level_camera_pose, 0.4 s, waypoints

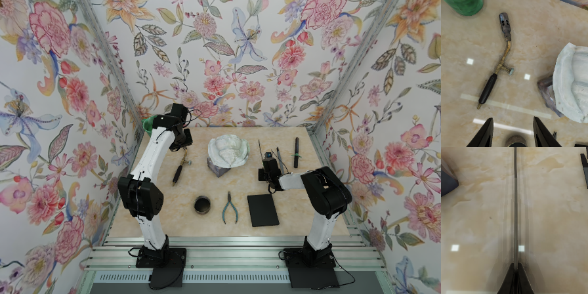R 246 886 554, 0 72 70, 100 0 0, 2. L -176 649 555, -3 91 42, 96 -9 28, 40. Camera 901, 0 77 64, 100 0 0
R561721389500572570600500500002 L456662389497591542596491528040

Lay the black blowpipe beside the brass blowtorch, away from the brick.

R564719385502576565600497499027
